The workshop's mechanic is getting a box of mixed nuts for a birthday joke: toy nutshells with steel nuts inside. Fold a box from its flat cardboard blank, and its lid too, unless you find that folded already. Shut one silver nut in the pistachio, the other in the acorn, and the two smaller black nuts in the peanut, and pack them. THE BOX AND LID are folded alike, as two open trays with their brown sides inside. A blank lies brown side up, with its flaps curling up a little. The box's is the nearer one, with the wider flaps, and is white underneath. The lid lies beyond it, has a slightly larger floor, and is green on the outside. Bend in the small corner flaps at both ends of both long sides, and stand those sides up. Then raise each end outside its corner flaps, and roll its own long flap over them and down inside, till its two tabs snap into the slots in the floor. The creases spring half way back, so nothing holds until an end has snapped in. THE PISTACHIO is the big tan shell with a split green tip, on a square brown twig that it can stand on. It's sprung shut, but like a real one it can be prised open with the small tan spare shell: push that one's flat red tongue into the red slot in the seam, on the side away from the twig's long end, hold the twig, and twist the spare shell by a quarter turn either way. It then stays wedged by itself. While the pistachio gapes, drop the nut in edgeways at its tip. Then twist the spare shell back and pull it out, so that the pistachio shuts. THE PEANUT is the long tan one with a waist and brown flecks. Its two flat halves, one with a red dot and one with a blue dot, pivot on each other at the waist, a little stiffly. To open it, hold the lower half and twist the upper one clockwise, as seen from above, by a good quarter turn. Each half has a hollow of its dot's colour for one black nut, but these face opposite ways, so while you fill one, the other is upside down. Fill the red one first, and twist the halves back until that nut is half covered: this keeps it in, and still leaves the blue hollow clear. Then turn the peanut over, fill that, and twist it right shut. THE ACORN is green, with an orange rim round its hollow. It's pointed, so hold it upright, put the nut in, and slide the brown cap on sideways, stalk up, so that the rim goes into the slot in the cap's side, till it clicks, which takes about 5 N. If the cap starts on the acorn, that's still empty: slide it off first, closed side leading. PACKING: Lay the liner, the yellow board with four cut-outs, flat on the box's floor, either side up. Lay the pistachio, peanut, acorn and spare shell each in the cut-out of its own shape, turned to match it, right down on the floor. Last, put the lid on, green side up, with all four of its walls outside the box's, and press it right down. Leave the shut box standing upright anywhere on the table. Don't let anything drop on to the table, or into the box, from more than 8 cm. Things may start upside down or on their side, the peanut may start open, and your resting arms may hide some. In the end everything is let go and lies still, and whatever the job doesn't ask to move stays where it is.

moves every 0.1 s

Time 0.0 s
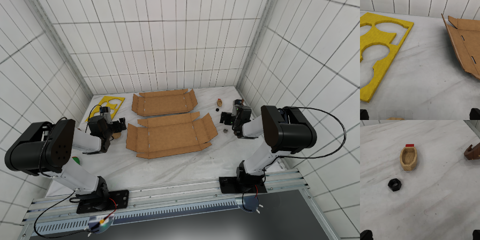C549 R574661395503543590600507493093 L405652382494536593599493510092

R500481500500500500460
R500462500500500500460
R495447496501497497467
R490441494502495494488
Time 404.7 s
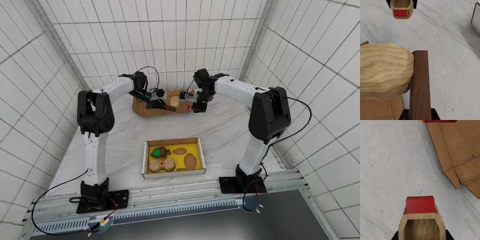C549 R524640388472590533525474593035 L481636394580559496476527407017

R490509455491493497490 L501505494495502497490
R485513452490492497490 L502504494496502497490
R484513451490492497490 L502504495496502497490
R487511453490494498490 L502504494496502497490
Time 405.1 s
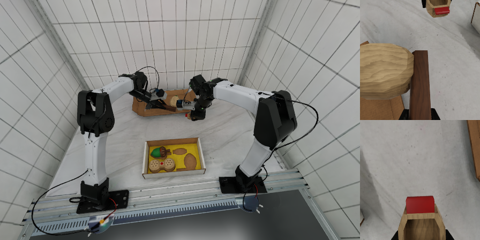C549 R520642375472593523515480597035 L481636394580559496476527407017

R487509454490495498490 L502505494495502497490
R487509453490495497490 L501505494495502497490
R487510453490495497490 L502505494495502497490
R488511452490495497490 L502504494496502497490
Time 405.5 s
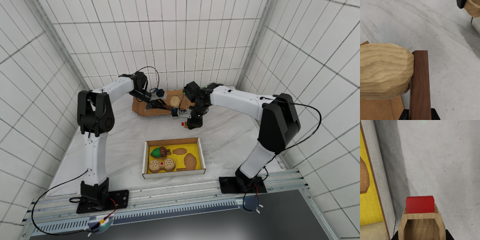C549 R515644362472595515507487599035 L481636394580559496476527407017

R490510454490495497490 L502504495496502497490
R491509458490496497490 L502504494496502497490
R493507467492498497490 L501505494495502497490
R496509472493499497490 L502505494495502497490
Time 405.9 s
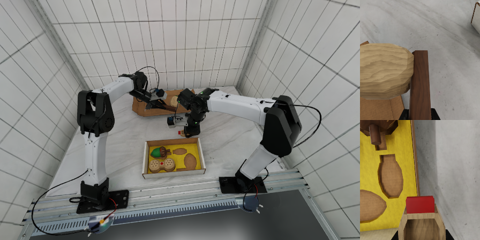C549 R511646351472596507501493600035 L481636394580559496476527407017

R497510475494499497490 L502504494495502497490
R498510477494499497490 L502504494496502497490
R498508480495499498490 L502504495496502497490
R498507484495499498490 L502504495496502497490
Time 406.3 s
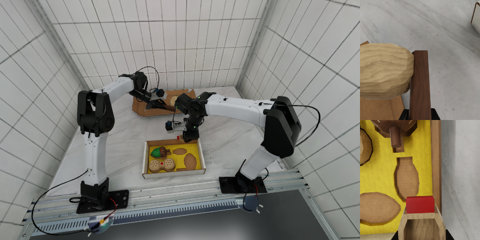C549 R510648346473596503499497600035 L481636394580559496476527407017

R499506485496500498490 L502505494495502497490
R498506486496499498490 L501505494496502497490
R499507486496499498490 L502504494496502497490
R498506486496499498490 L502504494496502497490
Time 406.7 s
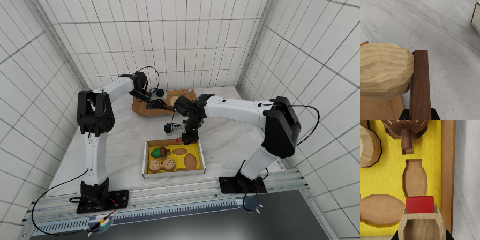C549 R509648343474596501497499600035 L481636394580559496476527407017

R499505489497500498490 L501505494495502497490
R500504492498500498490 L501505494495502497490
R501504494 L501505494495502497490
R501504495 L502505494496502497490
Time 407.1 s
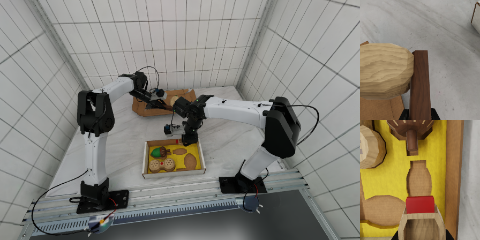C549 R509649342474597500497499600035 L481637394580559496476527407017

R501504495 L502504494496502497490
R501504495 L502504495496502497490
R501504495 L502504495496502497490
R501504495 L502504495496502497490
R501503496 L502503495496502497490
R501503497 L502502495496502497490
R501502497 L501502495497501497490
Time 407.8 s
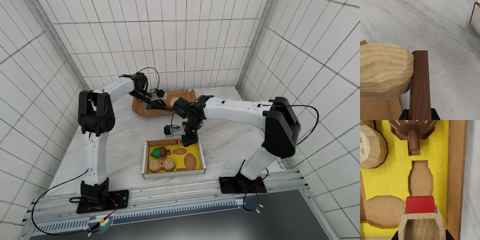C549 R509649341474597499497500600035 L481638394580559495475525406017

R501502497 L501500496498501497490
R501502497 L502500496498501497490
R501502497 L501500495498501497490
R501502498 L501500495498501497490
R501502498 L501500495498501497490
R502502498 L501500495498501497490
R502502498 L501500495498502497490
R502502499 L501500495498502497490
R502502499 L501500495498501497490
R502502499 L501500496498501497490
R496511499499501500490 L501500496498501497490
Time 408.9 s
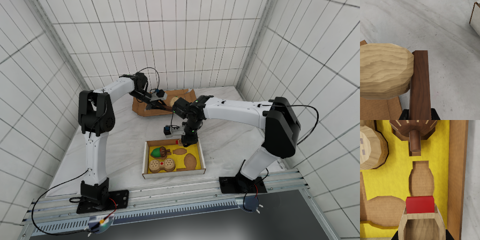C549 R509649341474597499497500600035 L481638394580559495475525406017

R490520499 L501500495498501497490
R487528500499502501490 L501500495498501497490
R485532502499502502490 L501500495498501497490
R489525503 L501500495498501497490
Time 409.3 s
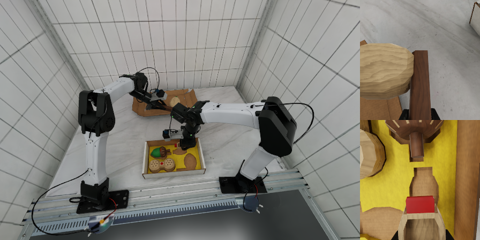C549 R507656340474597499498501600035 L481638394580559495475525406017

R491522504 L501500495498501497490
R492520503 L501500495498501497490
R494522502 L501500495497501497490
R496520501 L501500495498501497490
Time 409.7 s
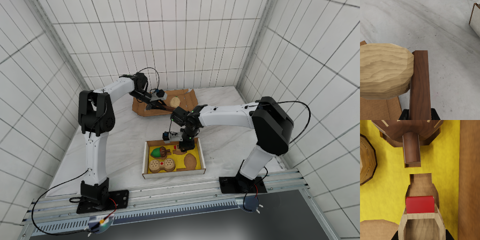C549 R506661340473596499499500600035 L481637393581559495475525406017

R495517501 L501500495498501498490
R495515501 L500501496
R496515501 L500501496
R498516500 L500500497
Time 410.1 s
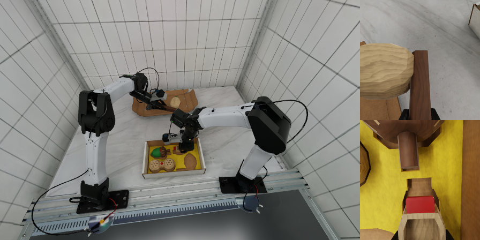C549 R505664341472596500499500600035 L481638393581559494475525406017

R498516500 L500500497
R498516500 L501500497
R498513500 L501500497
R498510500 L501500497
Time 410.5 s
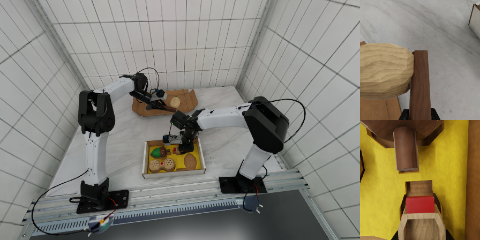C549 R505667341472596500499500600035 L481638393581559494475525406017

R498507500 L500500497
R499507500 L500500497
R500506499 L500500497
R500505499 L500500497
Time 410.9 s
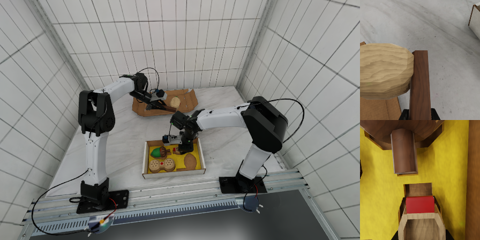C549 R505667341472596500499500600035 L481637393581558494475525406017

R500505499 L500501497
R500505499 L500501498
R500505499
R500505499
